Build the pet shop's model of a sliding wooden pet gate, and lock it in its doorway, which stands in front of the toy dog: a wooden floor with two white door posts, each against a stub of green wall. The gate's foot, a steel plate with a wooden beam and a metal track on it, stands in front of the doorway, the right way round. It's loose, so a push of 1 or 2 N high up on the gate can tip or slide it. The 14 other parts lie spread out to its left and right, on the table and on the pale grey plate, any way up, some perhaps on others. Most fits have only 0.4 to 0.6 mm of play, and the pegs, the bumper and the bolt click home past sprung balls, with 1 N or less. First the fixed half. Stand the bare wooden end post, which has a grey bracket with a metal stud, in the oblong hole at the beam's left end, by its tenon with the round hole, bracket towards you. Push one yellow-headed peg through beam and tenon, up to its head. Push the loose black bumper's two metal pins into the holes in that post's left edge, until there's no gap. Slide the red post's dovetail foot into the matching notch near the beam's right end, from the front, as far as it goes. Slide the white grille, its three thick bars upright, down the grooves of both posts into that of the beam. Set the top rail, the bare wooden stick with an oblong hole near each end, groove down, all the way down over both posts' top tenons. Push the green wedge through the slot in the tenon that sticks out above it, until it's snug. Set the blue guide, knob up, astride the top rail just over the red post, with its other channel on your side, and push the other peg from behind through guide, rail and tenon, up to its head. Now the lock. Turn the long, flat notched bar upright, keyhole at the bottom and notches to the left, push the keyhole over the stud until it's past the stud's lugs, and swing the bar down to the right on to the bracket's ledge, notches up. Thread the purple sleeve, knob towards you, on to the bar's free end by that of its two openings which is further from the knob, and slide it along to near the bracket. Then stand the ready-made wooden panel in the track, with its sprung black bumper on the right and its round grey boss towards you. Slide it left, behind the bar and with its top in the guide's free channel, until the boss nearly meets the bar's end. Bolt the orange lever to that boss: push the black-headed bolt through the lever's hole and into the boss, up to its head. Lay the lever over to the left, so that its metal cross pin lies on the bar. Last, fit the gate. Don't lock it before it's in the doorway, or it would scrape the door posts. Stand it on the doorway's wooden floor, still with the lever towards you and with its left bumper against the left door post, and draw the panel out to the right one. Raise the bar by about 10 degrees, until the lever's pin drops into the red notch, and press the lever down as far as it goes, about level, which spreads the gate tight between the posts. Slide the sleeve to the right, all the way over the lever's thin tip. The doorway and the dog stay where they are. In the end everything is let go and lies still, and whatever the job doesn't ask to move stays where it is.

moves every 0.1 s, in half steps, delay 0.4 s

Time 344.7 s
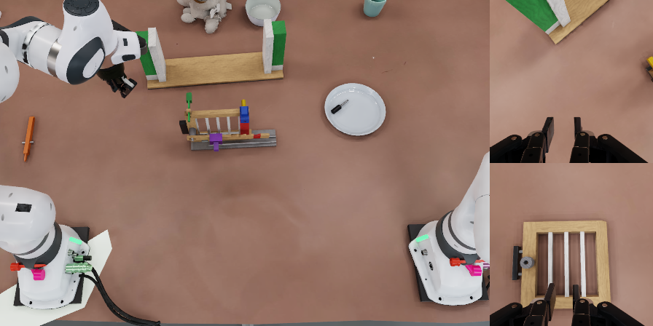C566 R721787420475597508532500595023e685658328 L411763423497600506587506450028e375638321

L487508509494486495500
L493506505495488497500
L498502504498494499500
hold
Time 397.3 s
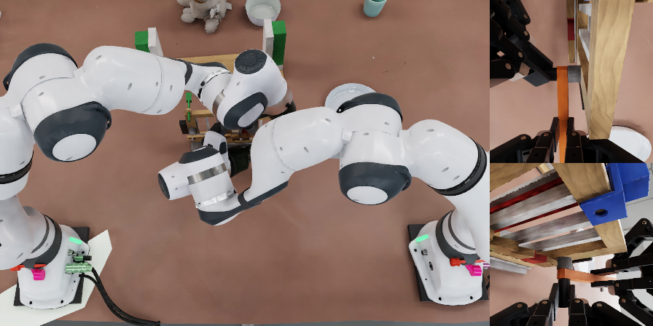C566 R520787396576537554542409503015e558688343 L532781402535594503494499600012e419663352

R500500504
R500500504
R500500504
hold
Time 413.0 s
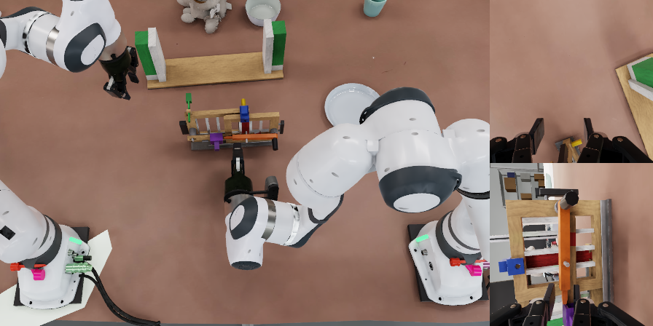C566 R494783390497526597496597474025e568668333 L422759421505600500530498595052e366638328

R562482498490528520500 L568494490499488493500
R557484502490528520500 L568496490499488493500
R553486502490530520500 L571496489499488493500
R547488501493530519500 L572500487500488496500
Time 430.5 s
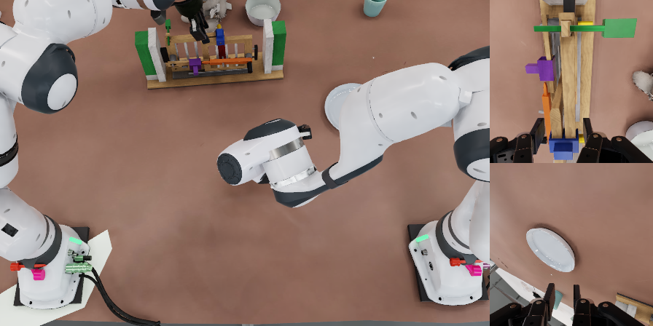C566 R535766397550566556415547521025e593648338 L468760471525597502490501599049e399659368

R502472519508530520500 L492504485512532515500
R502472519508530520500 L494506486512530515500
R505472521508530520500 L494506486512530515500
R510472521508530520500 L496510485512530515500
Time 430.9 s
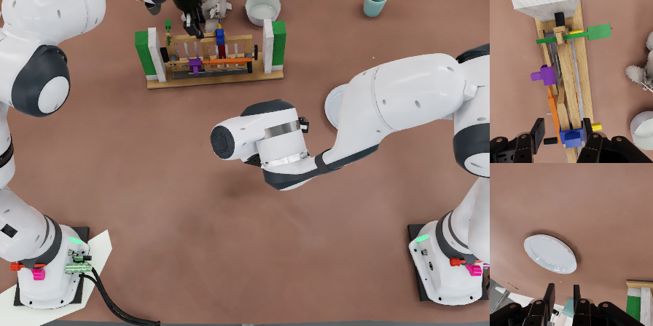C566 R534762402551571549415532543025e594648339 L466755468516599504510494599049e398657365

R512472522508530520500 L496512487512530515500
R513470522508530520500 L494512486512532515500
R512472522509530518500 L494512486511532514500
R511474519509532518500 L493514487511530514500
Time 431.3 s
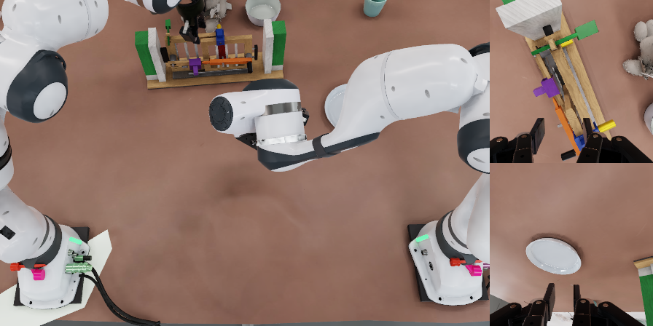C566 R535756406551575542424517563025e597646340 L465757465506599510533488594049e398655362

R506478519507532517500 L493516487512530515500
R503480520507532517500 L496514487513530513500
R501484521508532515500 L496516485513530513500
R499488520508532515500 L494518486512532515500
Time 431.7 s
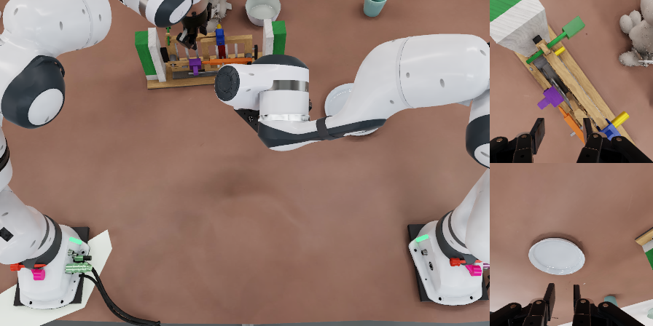C566 R537750411549579536439502579025e600645341 L463759462498598517555486582049e398653358

R495492520508532515500 L496520487512532515500
R491496522508532515500 L496520487512530515500
R489498521508532515500 L493520487512530515500
R487498521508532515500 L496522487512530515500
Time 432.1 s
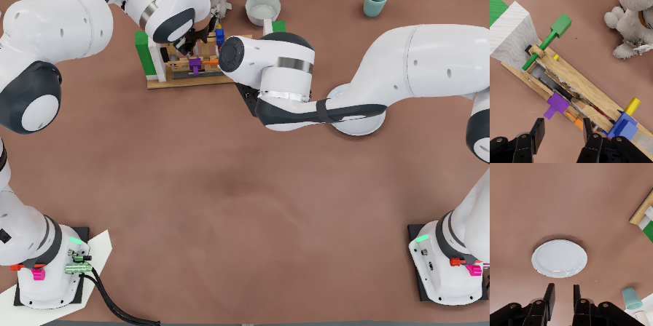C566 R538747415547583529460490591025e601645342 L462763459492596528574487566049e398652356

R487496521508534515500 L496524485512532513500
R487496521508534515500 L496526487513532513500
R487498521507534513500 L493530487513530513500
R489498521507534513500 L496534487512530515500
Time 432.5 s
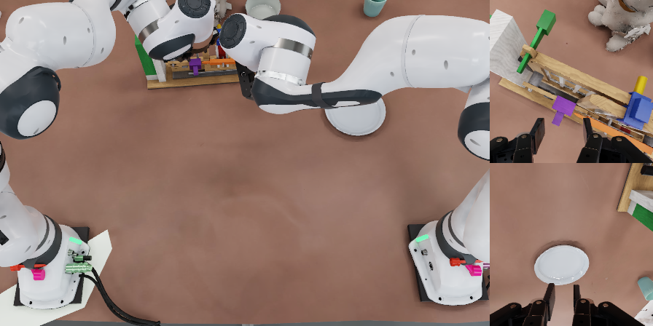C566 R536746420544587524485481597025e600646345 L461767456489592538588492546049e399651353

R486498522507534513500 L498540486512530515500
R487496521507534513500 L499542488512530515500
R487496521507534513500 L500526496507518508500
R487498521505534512500 L501508503
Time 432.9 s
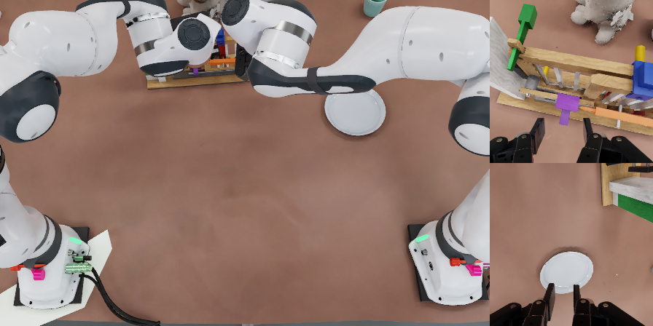C566 R534746424541590518512475596025e598648347 L460773452489587548597499524049e400650352

R489498521505534512500 L501494507
R489496521505534512500
R487496521505534512500
R486496522505534512500
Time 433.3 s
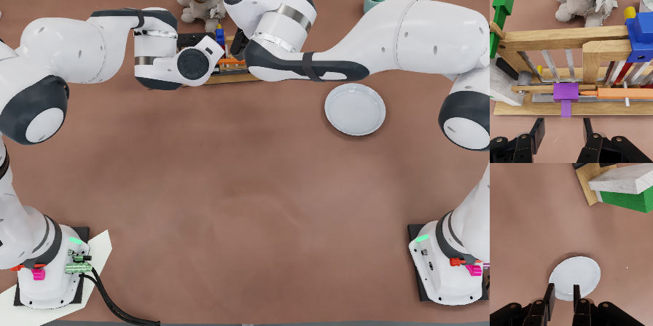C566 R531745428536592513538472588025e596650350 L460779451490584554599505511049e402651352

R488498523506536510500
R486496522506536510500
R487496521505534512500
R487496521504534511500
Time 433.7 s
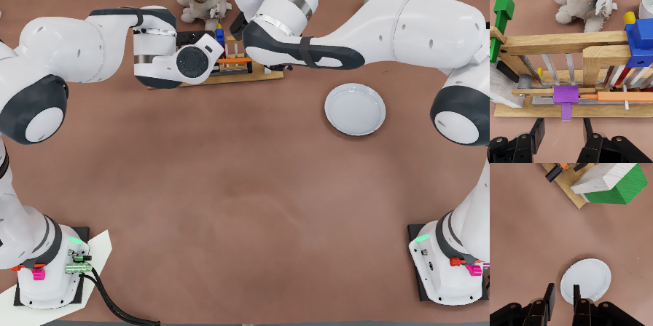C566 R529744433531595509562473574025e595651353 L460778451490584554599505511049e401651352

R488496523504536511500
R486496522504536509500
R487496521504536509500
R489496521504536509500
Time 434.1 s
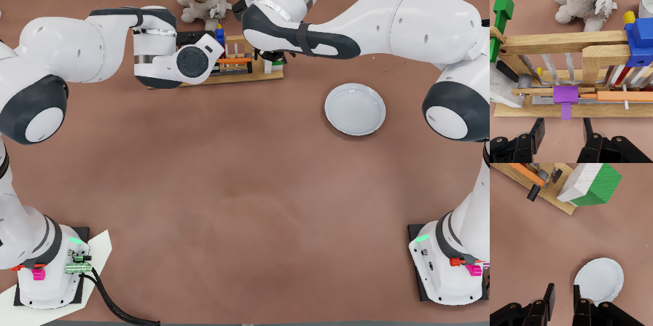C566 R527744437526596505581476554025e594653356 L460778451490584554599505511049e401651352

R488496523502536510500
R488498523502534510500
R486496522503534508500
R486496522503536508500
